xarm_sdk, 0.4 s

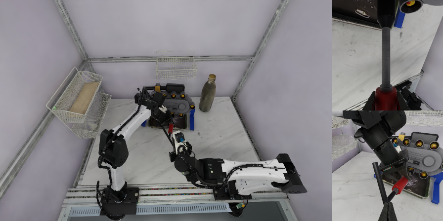R 183 17 299, 92 34 -21, 35 -94 1, 0. L 338 17 198, 4 -58 -81, 14 -80 58, 24. Camera -118 58 881, 64 -1 -77, -2 -100 0
right.set_servo_cartesian([183.5, 17.5, 299.3, 177.9, -77.7, 22.4])
right.set_gripper_position(0)
left.set_servo_cartesian([338.2, 16.7, 197.8, 144.7, 3.0, 8.0])
left.set_gripper_position(220)

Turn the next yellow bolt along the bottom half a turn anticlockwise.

right.set_servo_cartesian([183.4, 16.4, 298.3, 176.7, -77.7, 23.4])
left.set_servo_cartesian([342.7, 19.6, 198.0, 144.8, 2.9, 8.9])
left.set_gripper_position(0)
